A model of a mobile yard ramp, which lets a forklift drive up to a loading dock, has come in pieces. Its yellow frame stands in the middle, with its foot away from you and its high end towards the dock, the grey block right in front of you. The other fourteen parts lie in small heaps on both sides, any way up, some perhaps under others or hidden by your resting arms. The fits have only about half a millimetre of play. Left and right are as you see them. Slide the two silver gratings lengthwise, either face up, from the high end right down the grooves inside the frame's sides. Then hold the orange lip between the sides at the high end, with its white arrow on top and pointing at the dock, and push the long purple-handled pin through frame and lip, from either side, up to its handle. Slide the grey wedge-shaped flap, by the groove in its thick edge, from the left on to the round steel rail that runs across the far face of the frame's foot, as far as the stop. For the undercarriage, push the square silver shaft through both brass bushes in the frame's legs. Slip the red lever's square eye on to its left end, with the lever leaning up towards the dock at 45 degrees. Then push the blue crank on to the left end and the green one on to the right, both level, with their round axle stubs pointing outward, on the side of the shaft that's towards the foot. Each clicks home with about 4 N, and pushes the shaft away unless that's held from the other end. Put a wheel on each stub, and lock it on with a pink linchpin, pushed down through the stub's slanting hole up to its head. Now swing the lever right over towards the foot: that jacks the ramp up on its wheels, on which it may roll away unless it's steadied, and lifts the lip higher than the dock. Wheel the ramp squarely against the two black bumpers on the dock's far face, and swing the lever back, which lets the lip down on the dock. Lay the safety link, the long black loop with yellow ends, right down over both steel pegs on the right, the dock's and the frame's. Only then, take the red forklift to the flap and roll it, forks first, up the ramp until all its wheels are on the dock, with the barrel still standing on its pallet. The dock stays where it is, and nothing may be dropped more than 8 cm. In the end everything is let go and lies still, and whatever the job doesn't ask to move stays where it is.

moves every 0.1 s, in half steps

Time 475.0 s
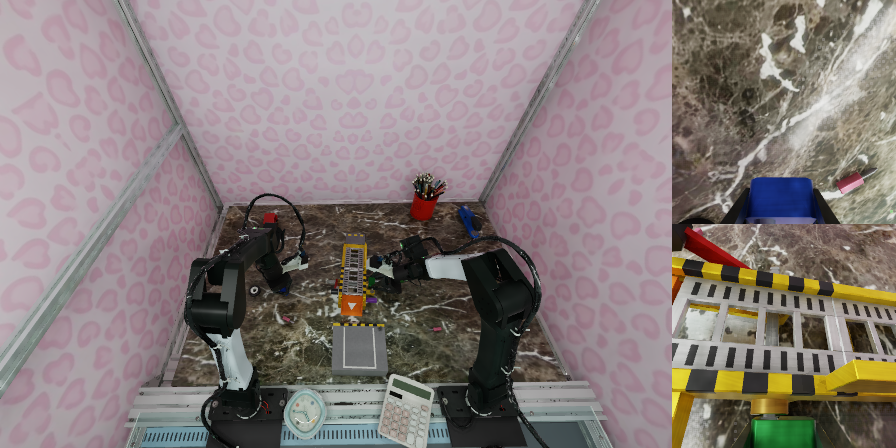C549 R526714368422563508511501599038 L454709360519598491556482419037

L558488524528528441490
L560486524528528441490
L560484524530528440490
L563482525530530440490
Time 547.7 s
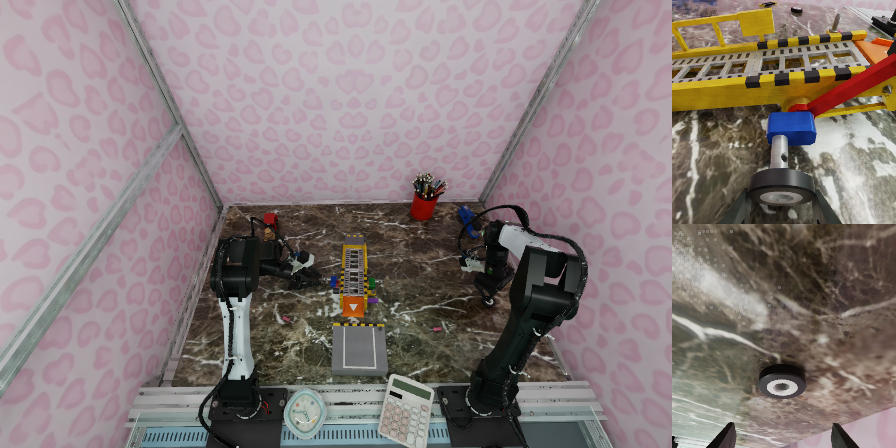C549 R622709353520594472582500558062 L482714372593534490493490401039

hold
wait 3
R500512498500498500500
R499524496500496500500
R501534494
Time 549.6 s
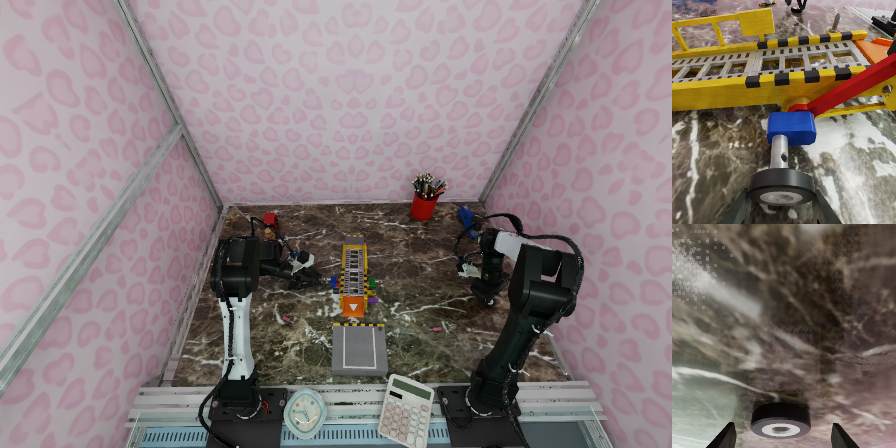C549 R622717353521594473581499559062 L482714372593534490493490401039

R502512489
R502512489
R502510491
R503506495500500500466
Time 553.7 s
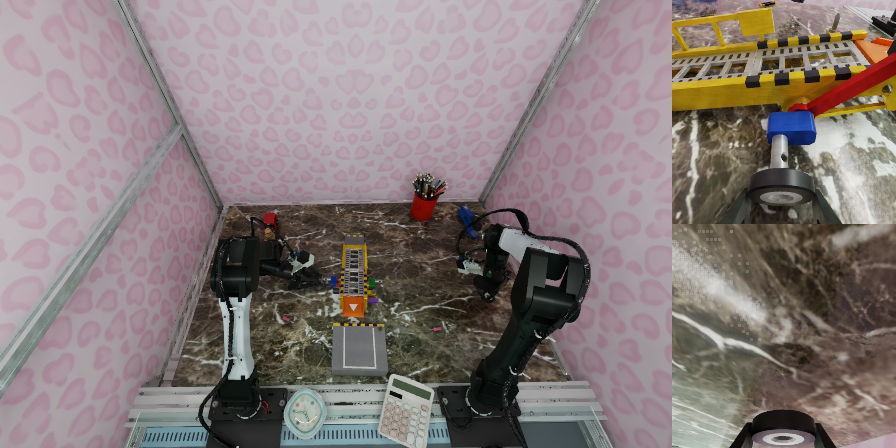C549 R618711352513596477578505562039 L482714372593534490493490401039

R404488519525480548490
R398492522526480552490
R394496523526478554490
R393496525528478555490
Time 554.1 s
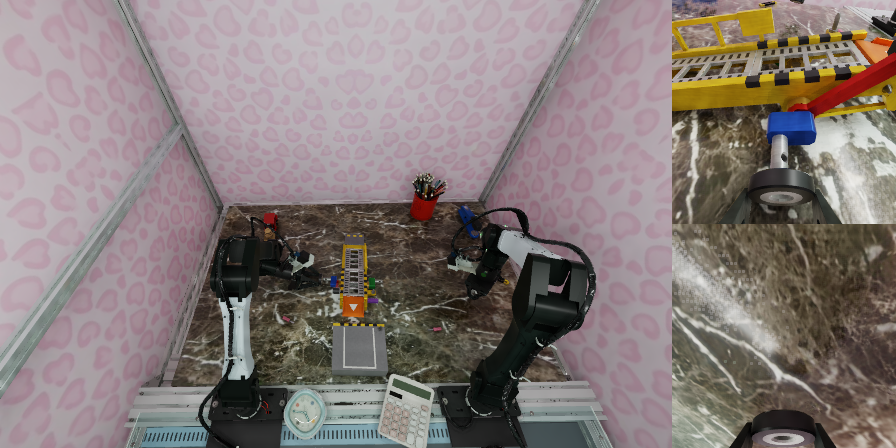C549 R606710355493599487570514570039 L482714372593534490493490401039

R391496526528478555490
R389494526528478555490
R389492528531478557490
R389490528531478557490
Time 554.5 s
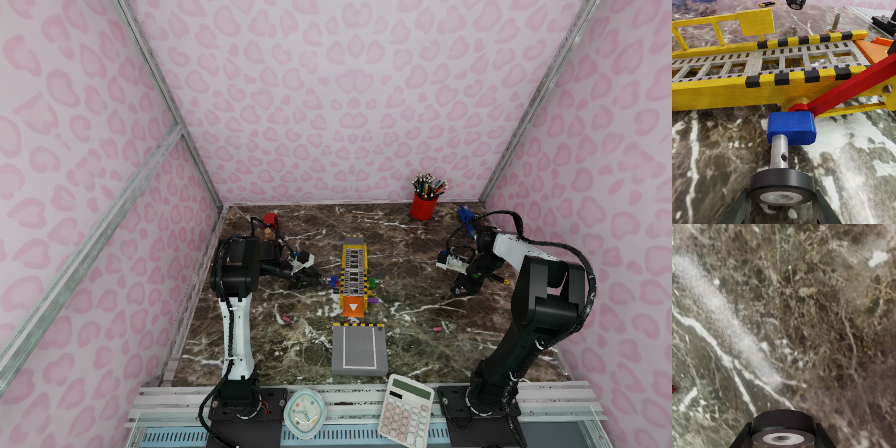C549 R593710357471596495558522579039 L482714372593534490493490401039

R389490528531480559490
R388488531533480558490
R388488531534480560490
R388488529532478561490
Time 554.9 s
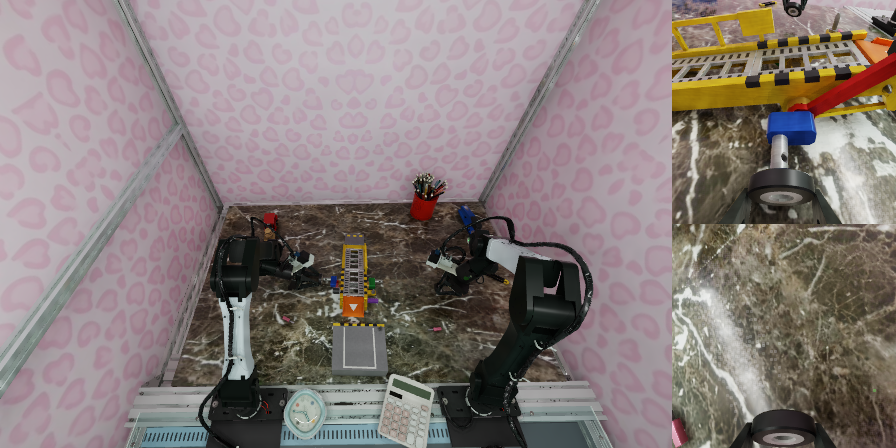C549 R579710360450586503545524586039 L482714372593534490493490401039

R389488528532478561490
R389494526530478561490
R390500522528480562490
R392500521526480564490
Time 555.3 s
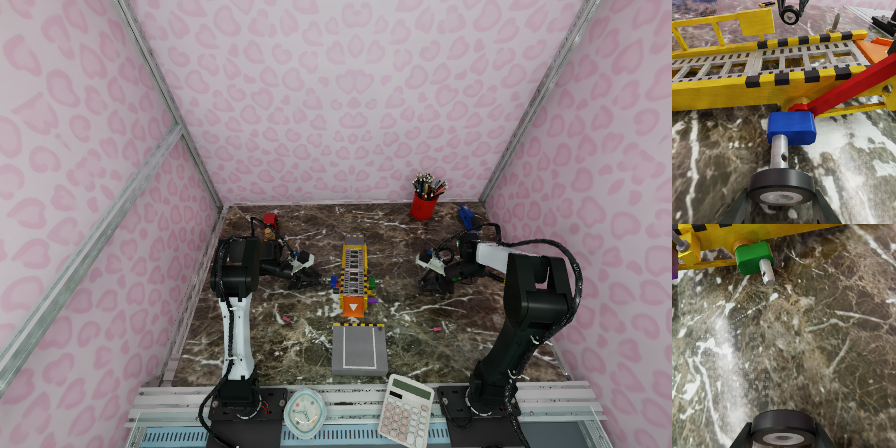C549 R566711364430572506530521593039 L482714372593534490493490401039

R393496523528480563490
R394496523528480563490
R402494519527480560490
R421490515521484551490
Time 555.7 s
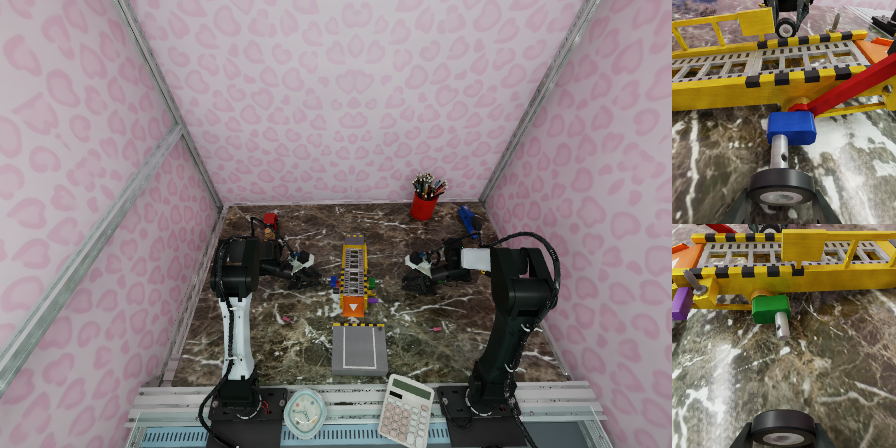C549 R552713367416554505516516597039 L482714372593534490493490401039

R435488512517488541490
R444488508514492536490
R447492503511492530490
R453496498506494527490
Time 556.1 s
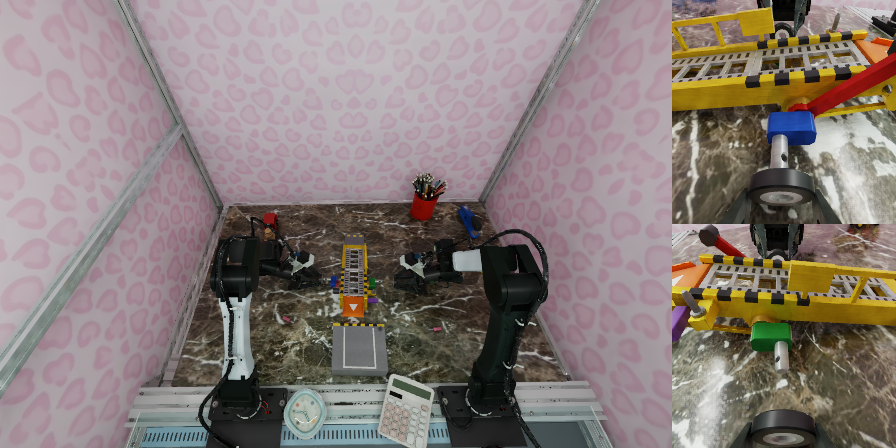C549 R546714369410544505511510599039 L482714372593534490493490401039

R462496496503494524490
R466496495501496522490
R468496495500496518490
R467498491498496519490
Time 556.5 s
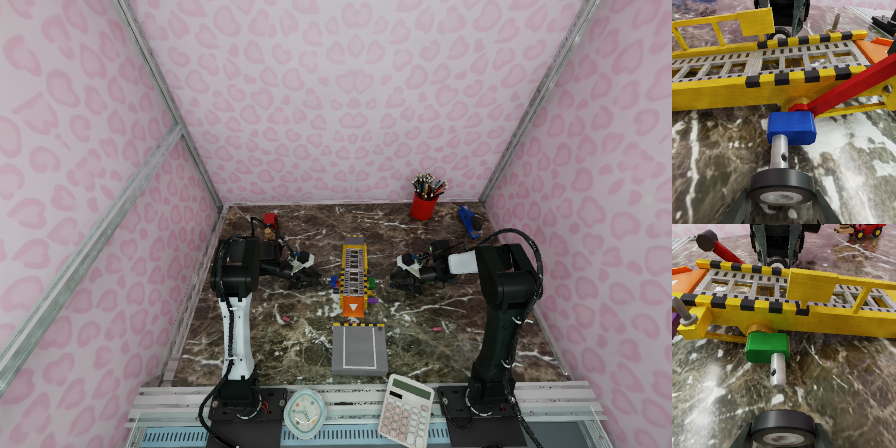C549 R543714370409541506510508599039 L482714372593534490493490401039

R467498491498494517490
R471498490498494517490
R477498489497496515490
R481498488497496513490
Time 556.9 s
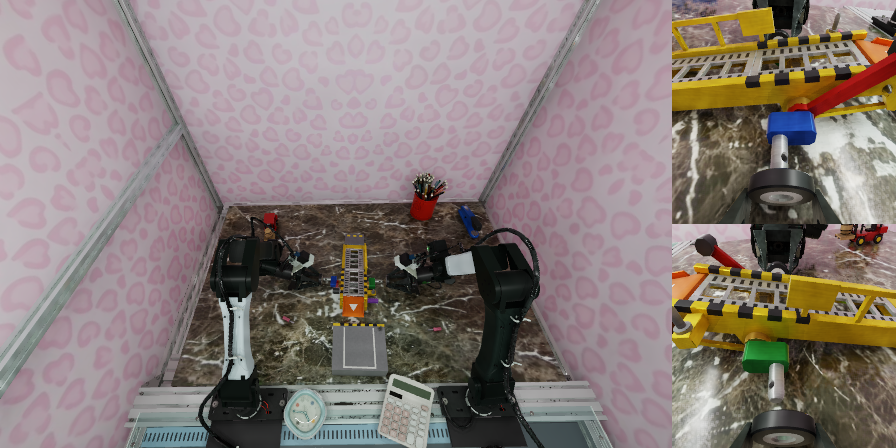C549 R541715370408539506509507599039 L482714372593534490493490401039

R485498487494496511490
R485498487494496511490
R487498486494496511490
R487498486494496511490
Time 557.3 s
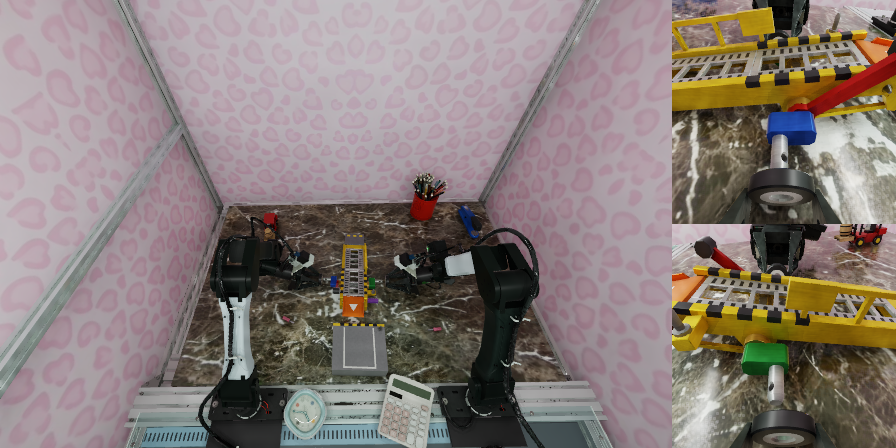C549 R540715370407537505509508599039 L482714372593534490493490401039

R489498486496496509490
R492498490497496507490
R495498495
hold
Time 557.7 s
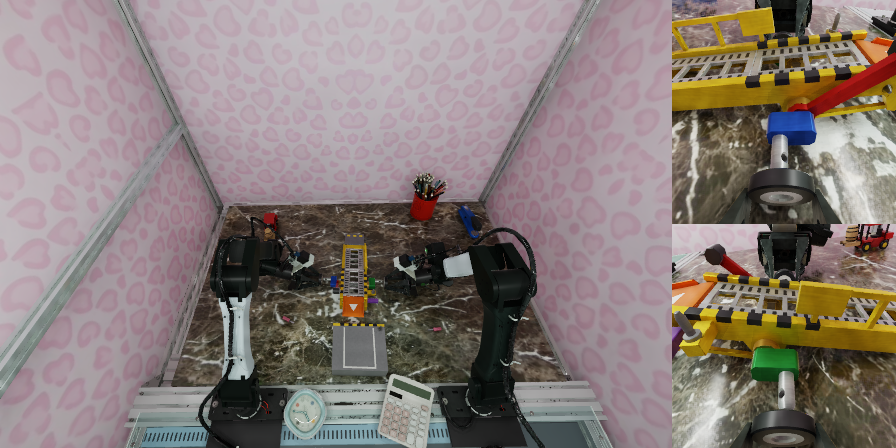C549 R539715368406534503507510599039 L482714372593534490493490401039

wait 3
R500496502
R501494504
R501494504
R501494504
R501494504
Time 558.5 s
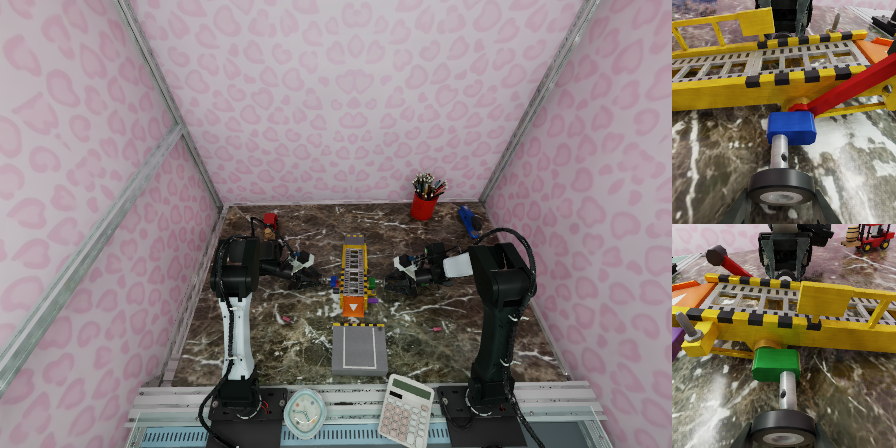C549 R539715368406534503507511599039 L482714372593534490493490401039

R499494504
R499494504
R499494504
R499494504
R501496504
R501496504
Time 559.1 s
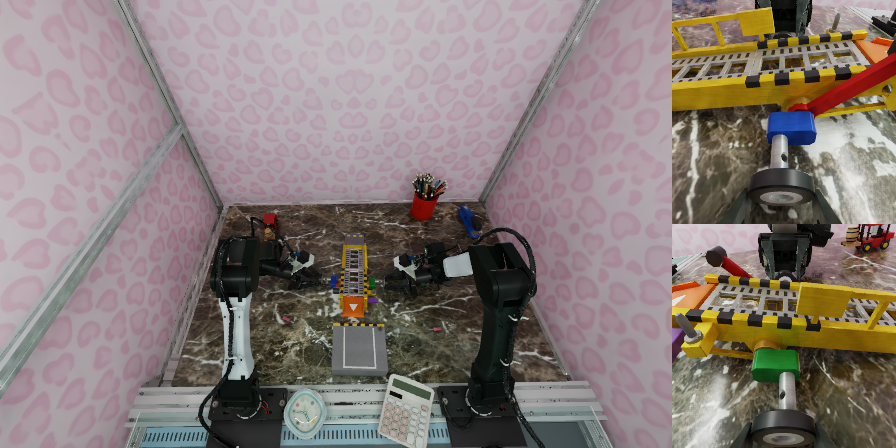C549 R539714368406534503507511599039 L482714372593534490493490401039

R500496502
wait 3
R500498502498500500490
R501496504 L500498500500498502490
R499496504 L502498500
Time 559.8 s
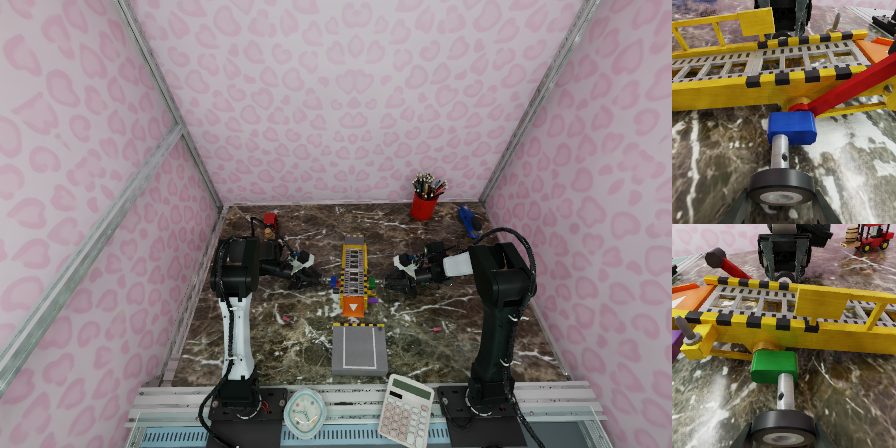C549 R539714369406534503507511599039 L482714372593534490493490401039

R497498503
R494500499 L505498495
R492500500 L507498494
R492500500 L509498496
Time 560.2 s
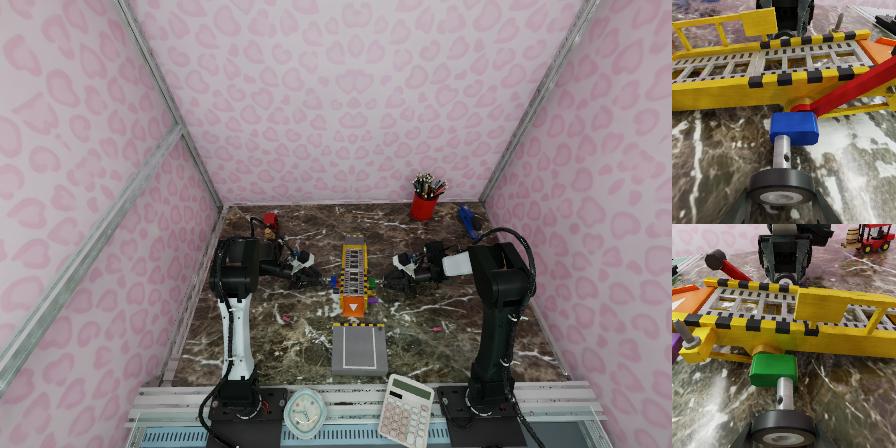C549 R538714369406534502506511599039 L482714372593535492495490401039

R492502500 L511498495
R494502499 L511500495
R494502499 L511498494
R495504495 L508500492
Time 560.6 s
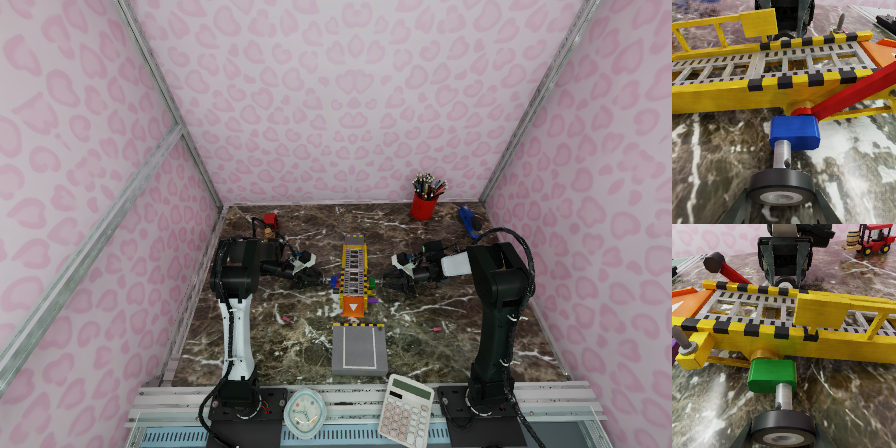C549 R537713369406533502506511599039 L483714372593535491495490401039

R496506493 L506500490
R498506490 L505500493
R500506490 L505500495
R499502494 L505498495
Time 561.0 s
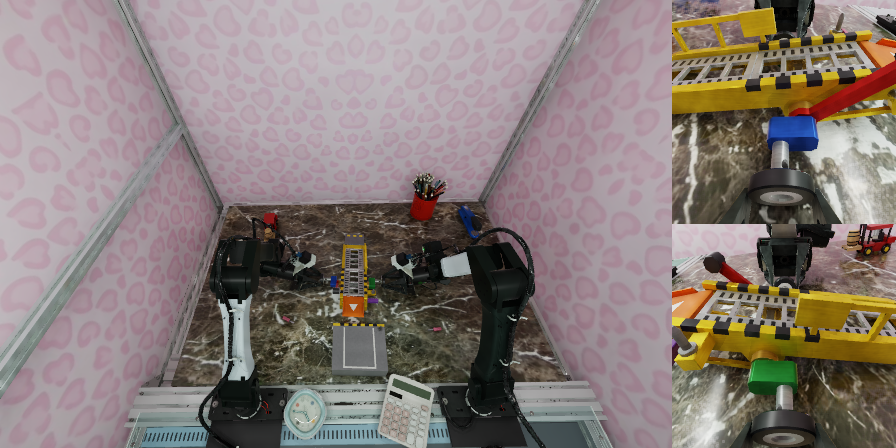C549 R537714369406533502506511599039 L483714372593535492495490401039

R499500496 L505494497
R498498498 L507492496
R498496498 L506492499
R498498498 L508494498
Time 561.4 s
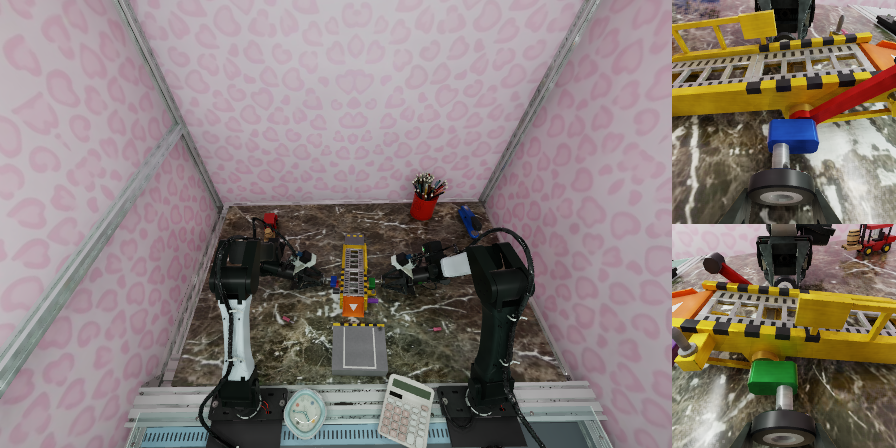C549 R536714369406533502506511599039 L484714372593535492495490401039

L507498496
R496500499 L508500498
R494504499 L510502498
R491506498 L509504496
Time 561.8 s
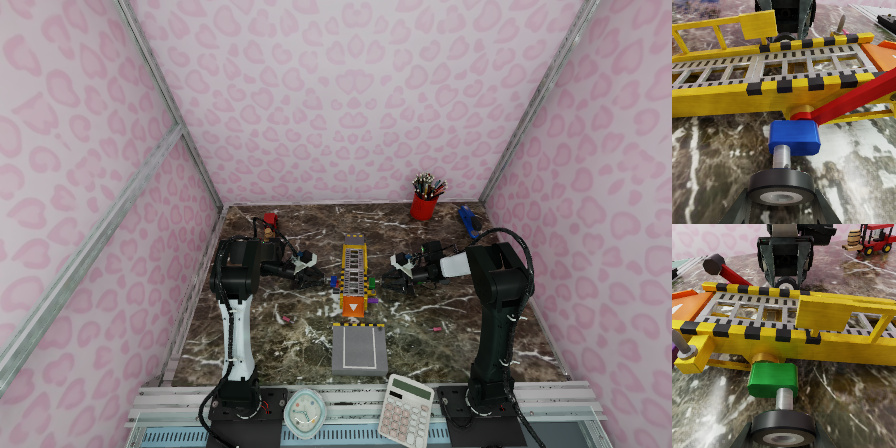C549 R536713369406533502506511599039 L484714372593536492495490401039

R493508497 L511506494
R495508497 L509504494
R499510496 L507502494
R501510494 L505500495
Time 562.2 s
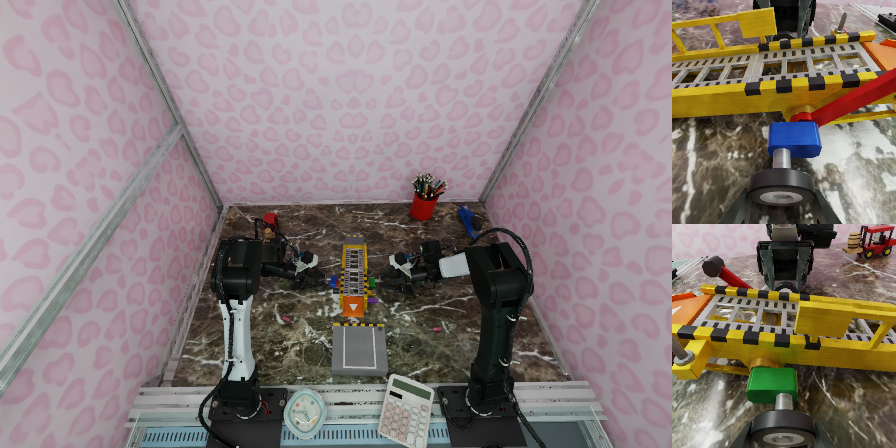C549 R535713369406533502506511599039 L485714372593536492495491401039

R501510494 L505500495
R501510494 L505500495
R501510496 L505500495
R500506498 L503500495
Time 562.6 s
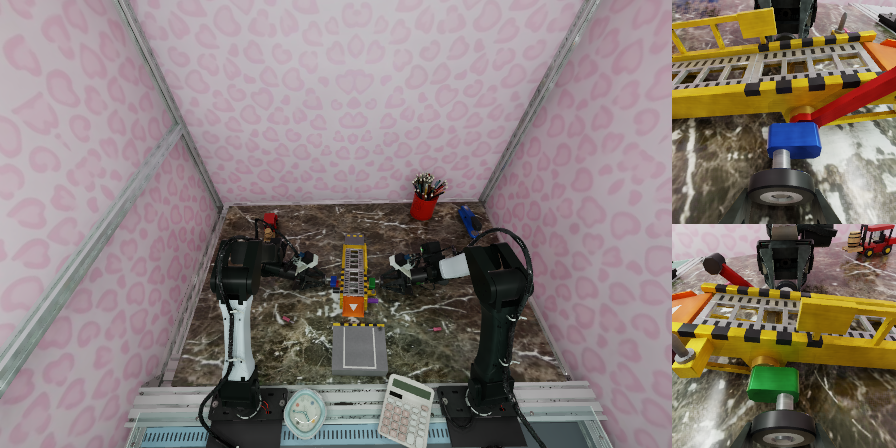C549 R535714369406533502506511599039 L485714372593536492495491401039

R500506498 L503500495
R502506498 L503500495
R502504498 L501500496
R502504498 L501500496
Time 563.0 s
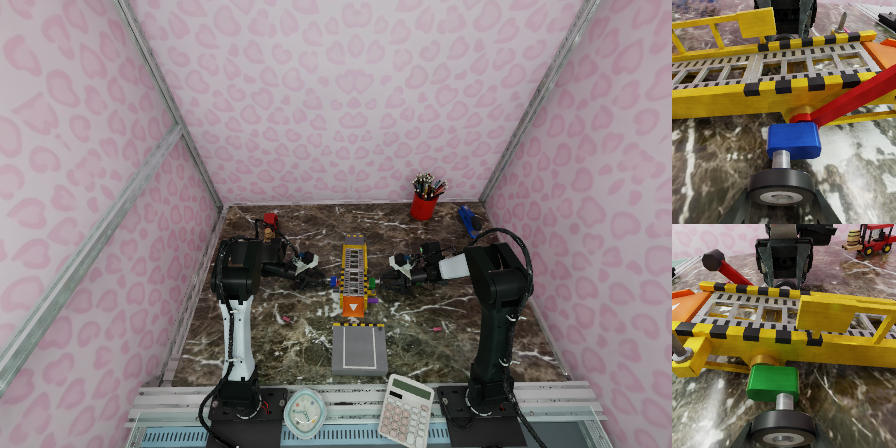C549 R535714369406533503507511599039 L485714372593536492495491401039

hold
hold
hold
hold
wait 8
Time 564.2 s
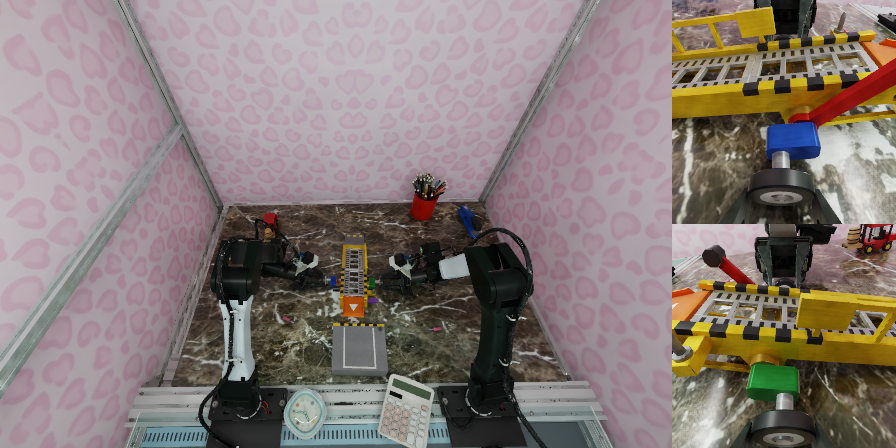C549 R535714369406534503507511599039 L485714371593536492495490401039

hold
hold
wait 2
R500502498495502503490 L498500500495496497490
R499504496489504505490 L496500501491492496490
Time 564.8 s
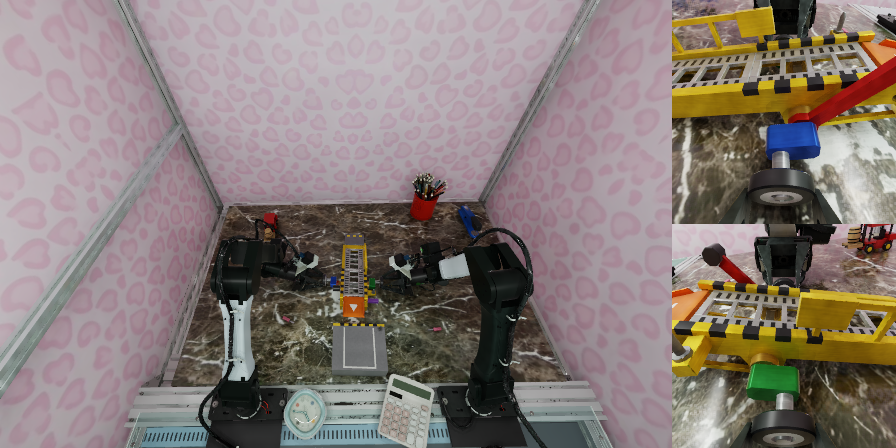C549 R535714368406534503507512599039 L485715371593535491495489401039

R495502497489504505490 L502500500493494495490
R491500498493504504490 L509498504497496497490
R485500499495502503490 L516496507
R480500500 L520496508
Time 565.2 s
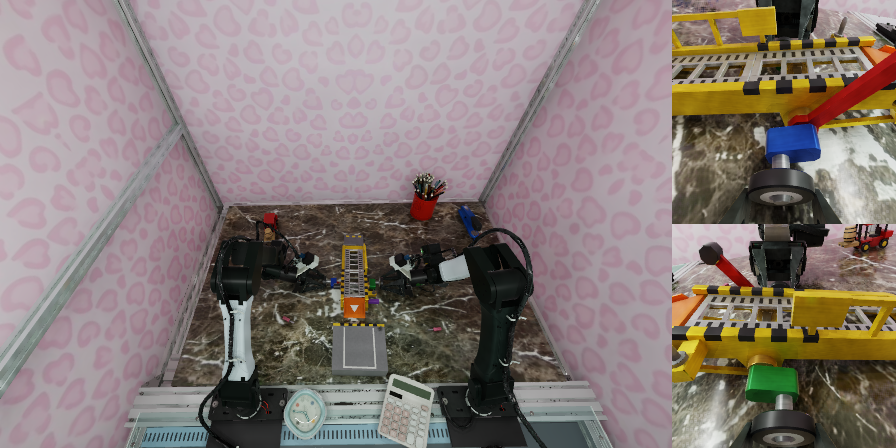C549 R535715368406533504509515598039 L486715370594534491496485401039

R478500501 L518496508
R478500501 L517496511
R478500503 L517496511
R480500502 L515496511
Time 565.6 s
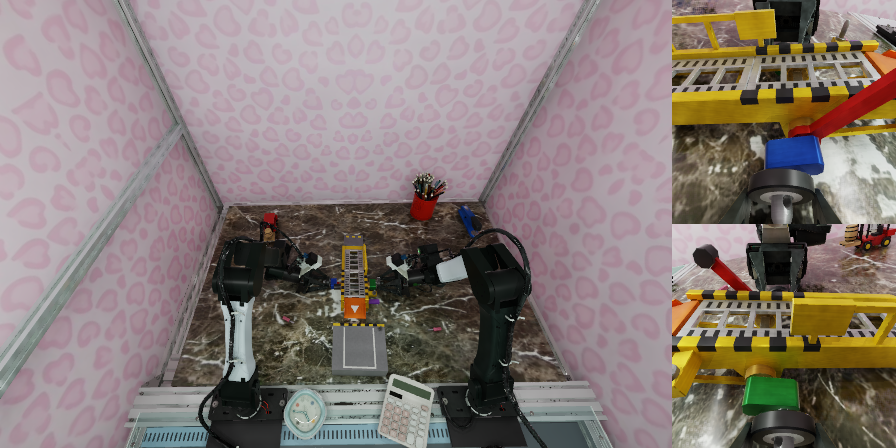C549 R532715368406533504509516598039 L489715369594534491496484401039

R484498503 L511494514506498499490
R489498506 L508492517506498499490
R493498506 L503492516506498499490
R493498506 L501492516506498499490
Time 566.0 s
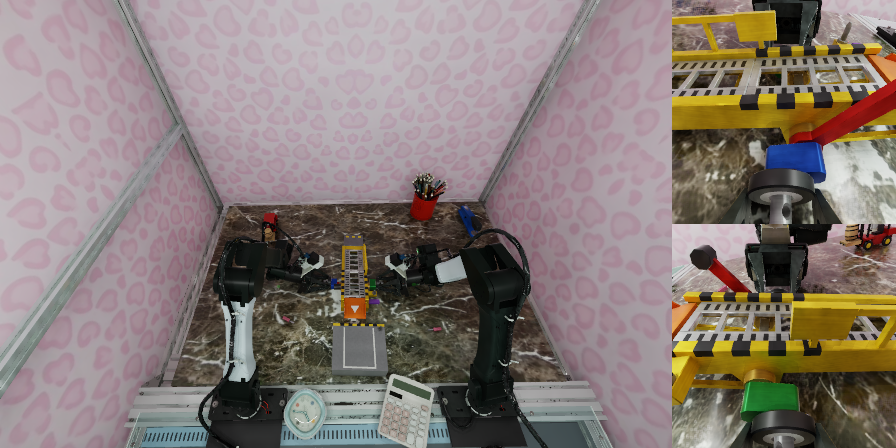C549 R532715368406533503510517598039 L490715369594534491497483401039

R493498506 L501494516508498498490
R493498506 L501494516508498498490
R493498506 L501494516508498498490
R493498506 L499494515508498498490
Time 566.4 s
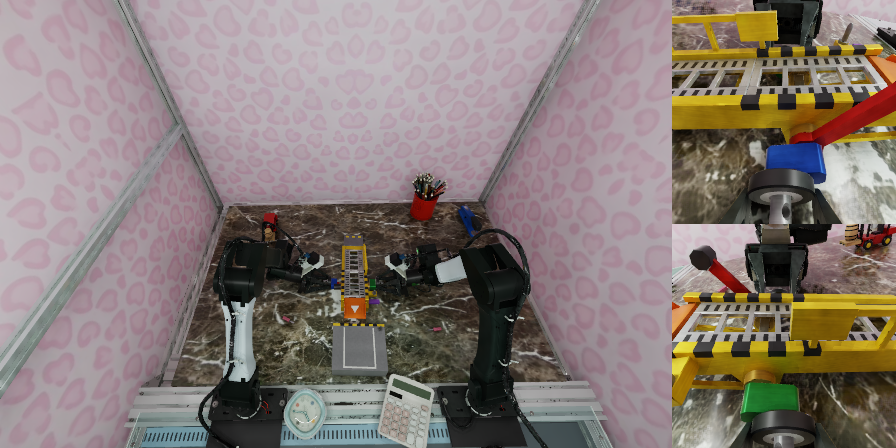C549 R531715368406533503510517598039 L490715369594534491497482402039

R493498508 L501494512508500498490
R495498505 L501494512508500498490
R495498505 L500494510508500498490
R495498505 L500494510508500498490
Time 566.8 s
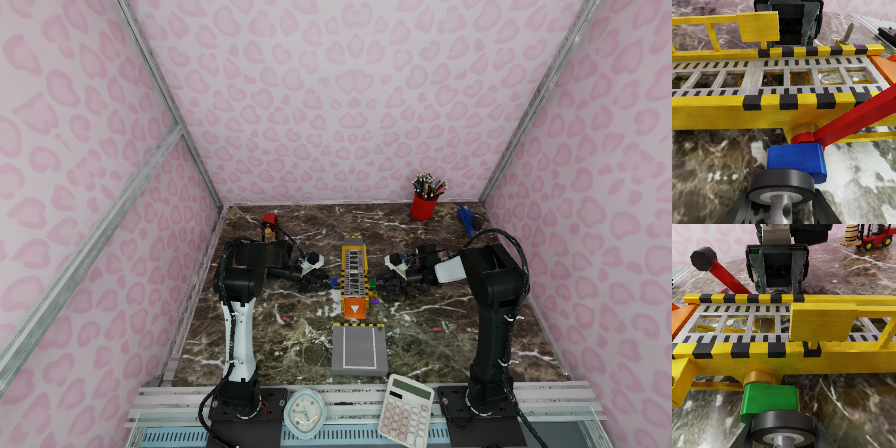C549 R531715368406533503509517598039 L490715370594534491497483401039

R495498505 L500494510506500499490
R495498507 L500494508
R495498505 L500494508
R497498505 L500494508
R497498505 L500494508
R497498505 L500494508
R497498505 L501494506
R497498505 L501494506
R497498505 L501496506
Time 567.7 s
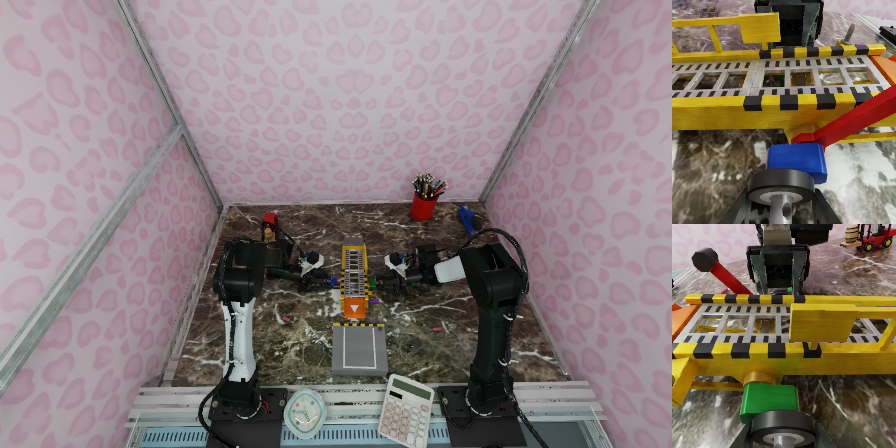C549 R531715369405532503509518598039 L490715370594534492497485401039

R497498505 L501496504
R498498502 L500496502
hold
hold
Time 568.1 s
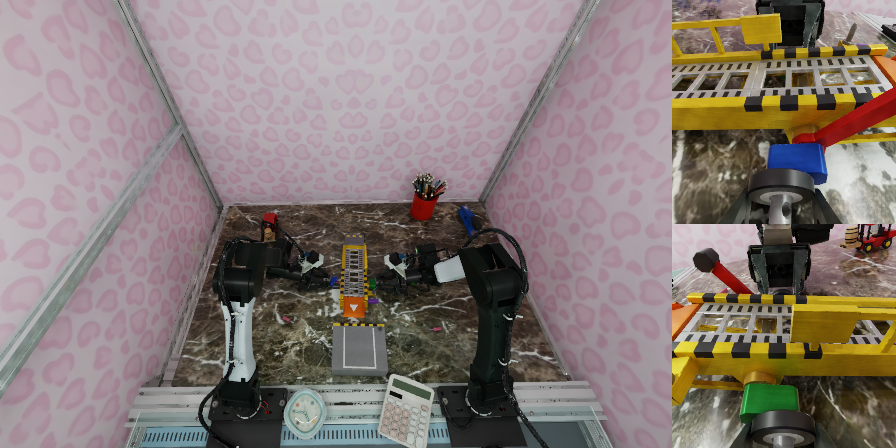C549 R531715369405532503509517598039 L490715371594534493497486401039

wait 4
L502498498
hold
R500504500 L500506498
R500512500 L496514501502500500490
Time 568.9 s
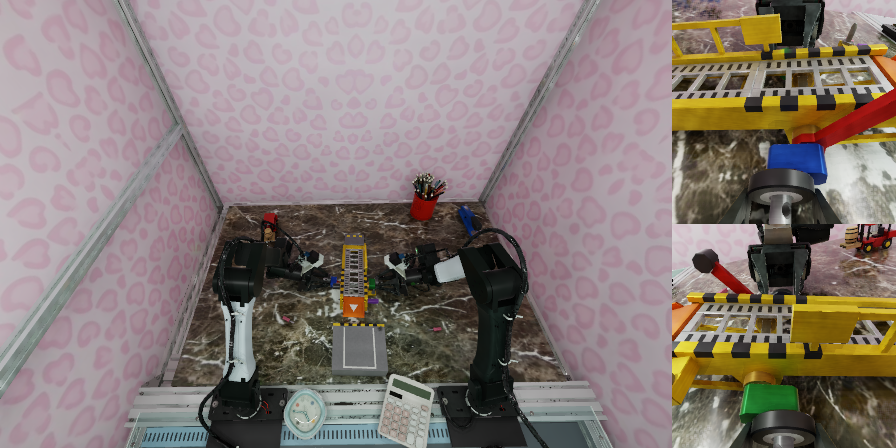C549 R531715369405532503509517598039 L490714371594534493497486401039

R500512500 L496514501
R502512498 L498514498
R502512498 L498514498
R502512498 L498514498
R502512498 L498514498
R502512498 L498514498
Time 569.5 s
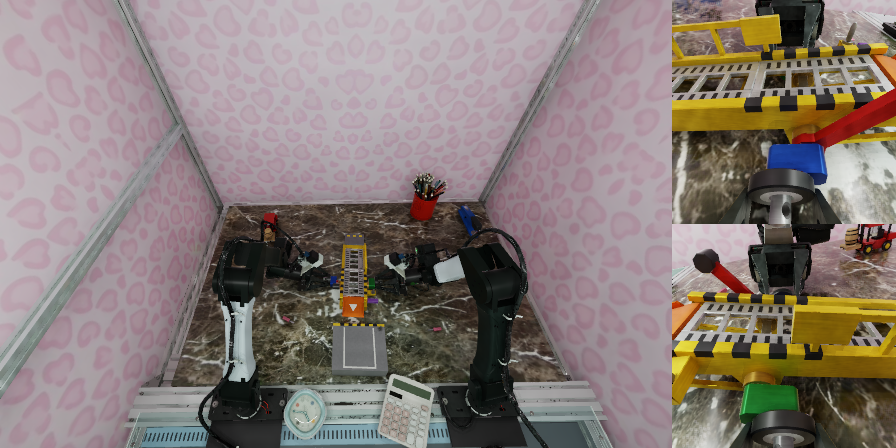C549 R531715369405532503509516598039 L490714372594534493497488401039

R503510497498500500514 L498514498498498500514
R503512497496500499514 L499514496498498500514
R503510497496500499511 L499514496496498501511
R507508496494502499500 L494520491491498506500
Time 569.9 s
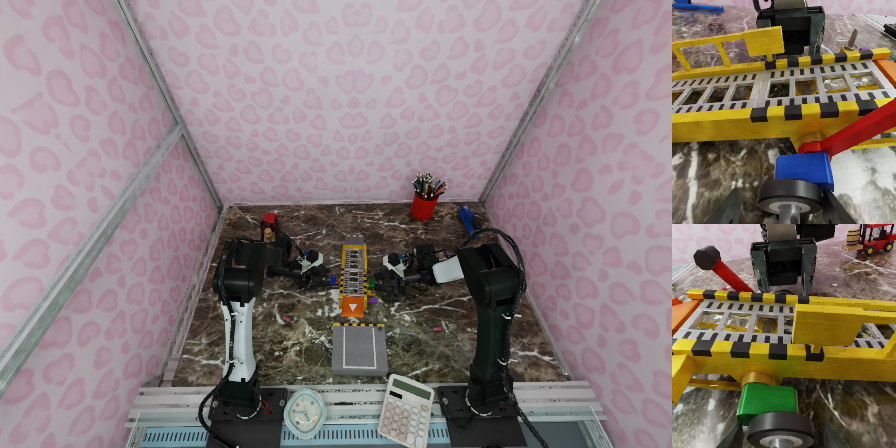C549 R530715369405532503508514599052 L490713373595532494496492400051

R507506496494502499500 L493522487489498506500
R507506496494502499500 L493522487489498506500
R507506496494502499500 L493520487489498506500
R507506496494502499500 L494520489491498506500
R507504496494500499500 L492514492493500506500
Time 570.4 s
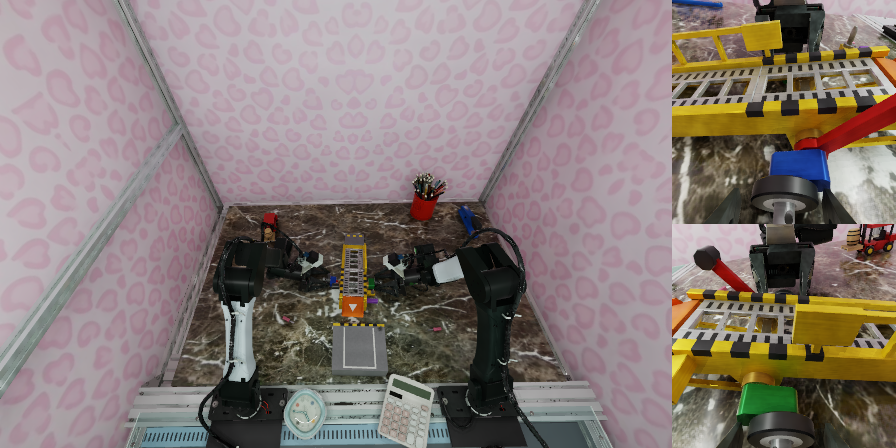C549 R530715369405532503508514599052 L490714372595532493497489401051

R507502494494500499500 L491508496495500505500
R511498495 L491500498
R513494495 L490494502
R518486496 L486488503
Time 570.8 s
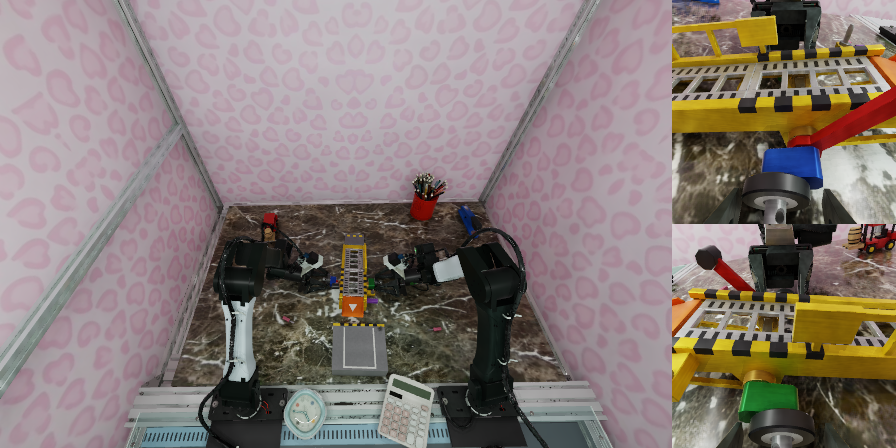C549 R530715369405532502507515599052 L490715371594532492496487401051

R520480498 L483482506
R529474492497502497500 L475472506504500507500
R538468486498502492500 L470464504508502510500
R551466471502500481500 L462454494512506518500
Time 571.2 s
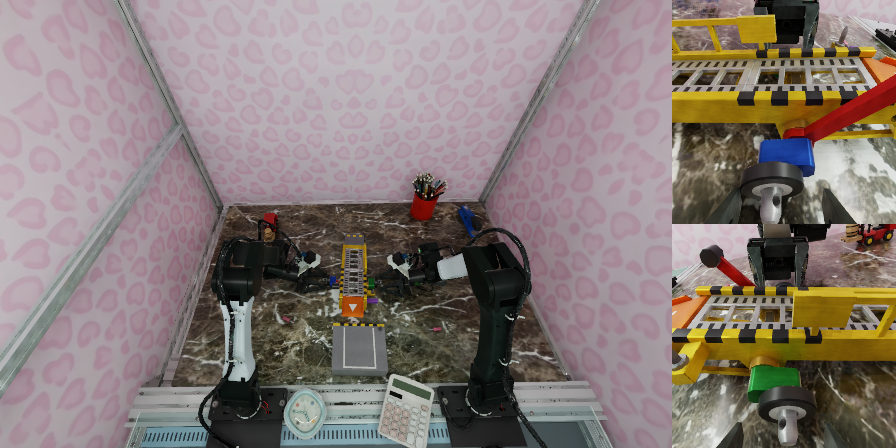C549 R535715368406535502509520598052 L487714370594534491497483402051

R558464457508496472500 L457442483518512525500
R566464445512494463500 L453436471523516532500
R569472434513492458500 L449436464527520537500
R560484436510492463500 L456450467524518534500
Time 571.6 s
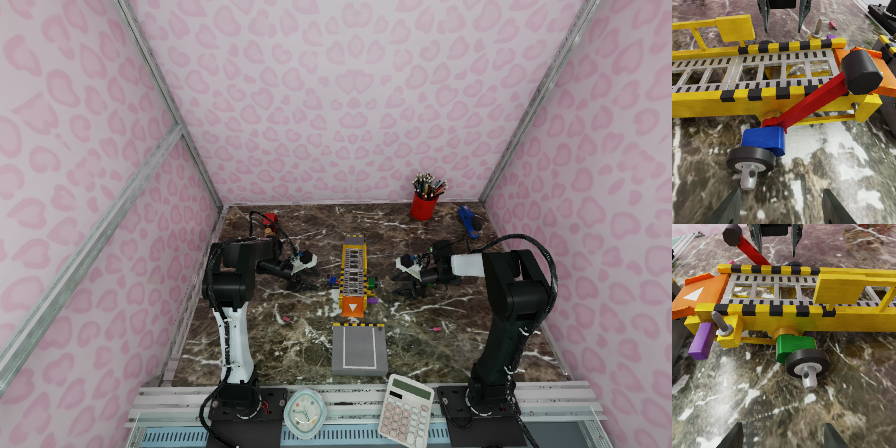C549 R544710362413549503511515598052 L481707366588546488493489401051

R560494428506492460500 L453462461520520535500
R562498425505492458500 L449472456518522537500
R557496434506492462500 L452476457516520535500
R562492435508492461500 L449478454518520537500
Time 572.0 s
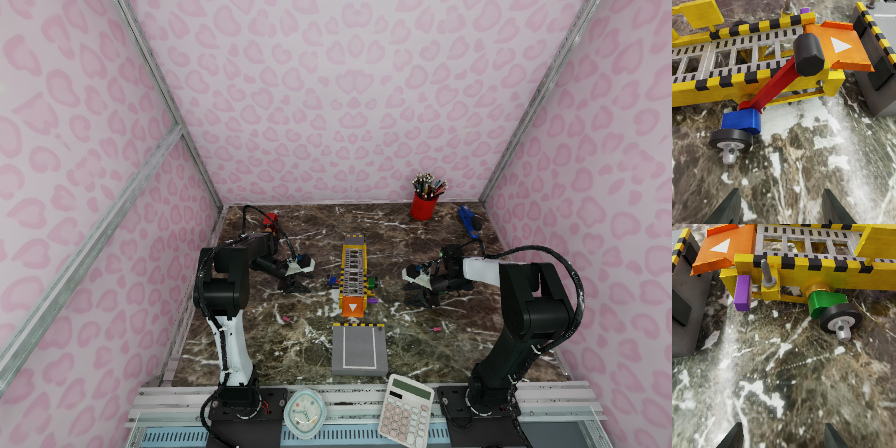C549 R553710353424565501511511599052 L476704361579559485486494401051

R568494434507492458500 L446482448517520539500
R560496436506494462500 L451488451514518536500
R563496433506494460500 L447492452516520537500
R567498430505492458500 L444496451517520539500
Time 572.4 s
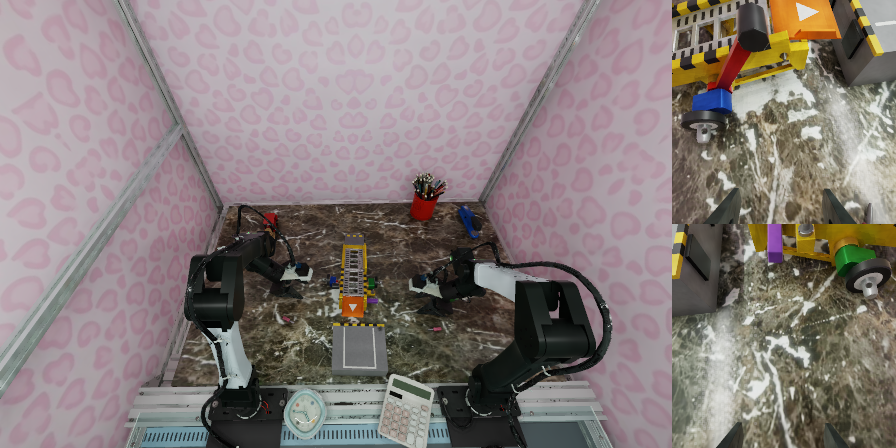C549 R561710345437578502511506599052 L470703355568572484478498402051

R562500435504494462500 L447496454514518536500
R562498435504494460500 L447500452516520537500
R559500440504494462500 L447504454516522537500
R555500443503494465500 L449506456514520536500
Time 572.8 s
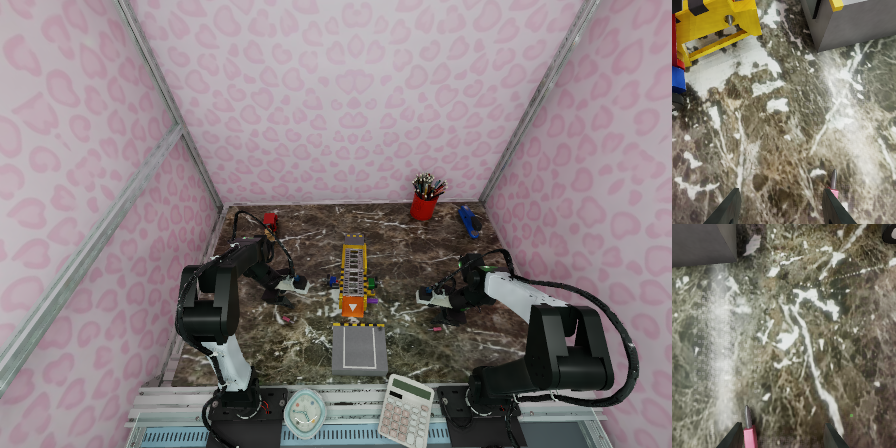C549 R570709337452588503510502599052 L464705347554582483471499404051

R547500453502494471500 L454506467515520533500
R538500459501494477500 L457506472515518530500
R531502465500496482500 L460508476514516528500
R524500470501496485500 L466506483513514524500
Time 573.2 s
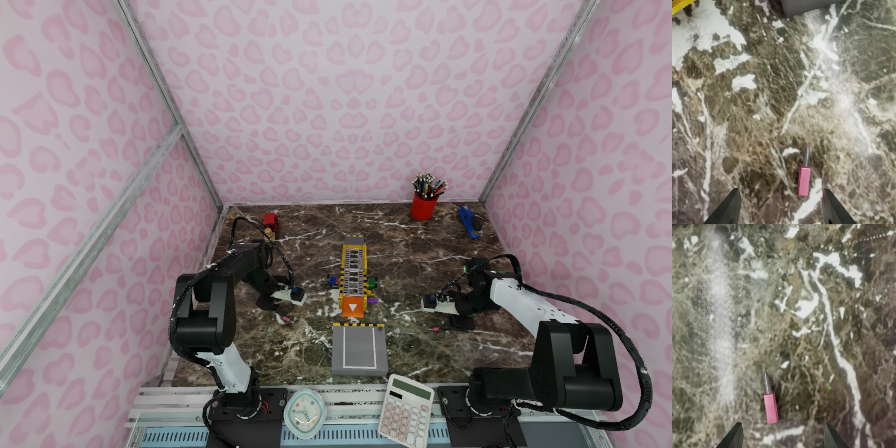C549 R575709332461592503509501600052 L459707343543588482466498406051

R519500475502496489500 L471502490514512519500
R512500481502496491500 L476500493514512517500
R509500484501498494500 L478500493512512516500
R506498489 L480500492512512516500
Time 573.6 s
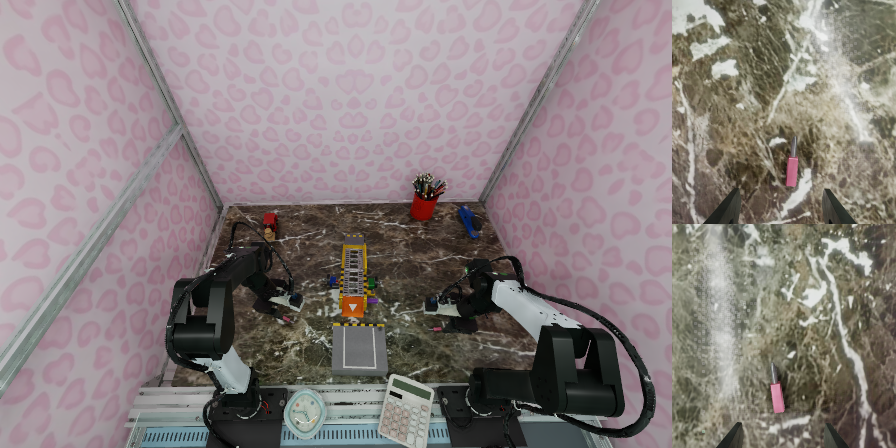C549 R576709331464593502509501600052 L457708341538591483463498407051

R504498489 L480500492512512516500
R504498489 L482498494511510514500
R502498489 L485494499510508510500
R502498491 L488492503510508508500
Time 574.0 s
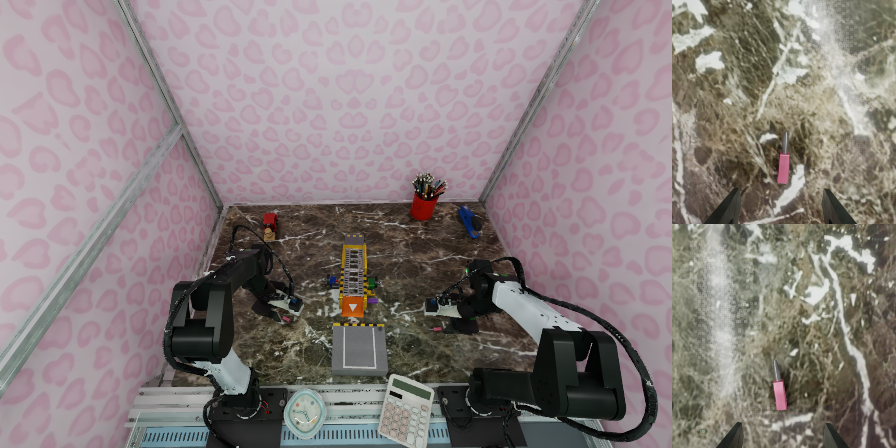C549 R577709330465594503509500600052 L455709340534593484461499408051

R501500494 L490492502508506507500
L490492500508506507500
L490492500508506507500
L492492500505506505500
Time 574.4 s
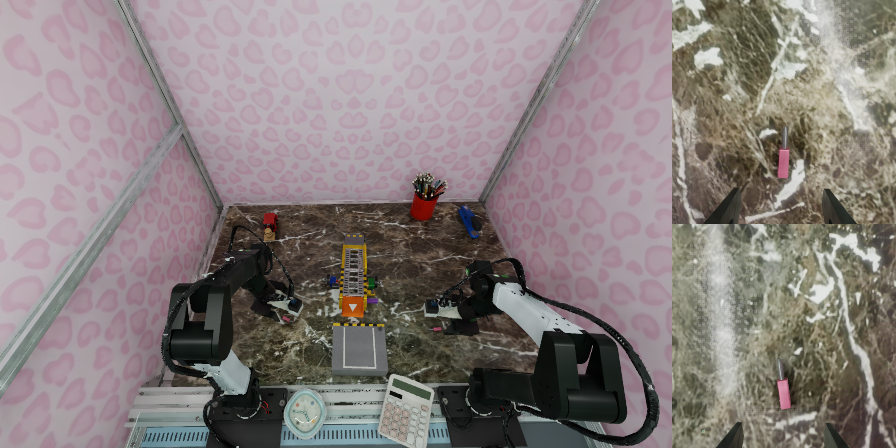C549 R577709330466594502508501600052 L455709340532594486460500408051

L496496501
hold
hold
hold
